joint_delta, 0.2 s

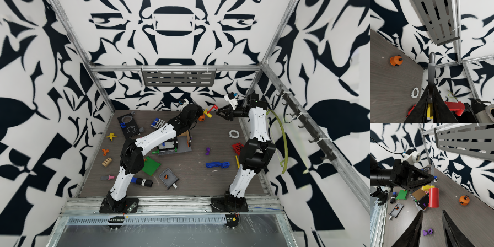R joints -15 110 113 -72 -68 -54, 430 -257 319, 38 85 -36, 86 -47 -21, 35. L joints -48 127 119 -8 -19 -71, 475 -148 304, 85 -46 -25, 1 -47 88, 10. Camera -129 -46 891, 63 -2 -77, -1 -100 1

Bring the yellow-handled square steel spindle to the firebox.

R500498499499500507501 L501499498496505501490
